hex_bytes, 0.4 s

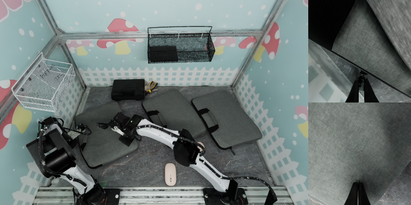R -156 841 404, -28 95 14, 48 2 88, 0. L -471 868 385, -5 98 18, 81 15 -57, 9. Camera 886, 0 78 63, 100 0 0

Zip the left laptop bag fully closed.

800800800800800800FFF77C91A7DB7F07C4730FFF
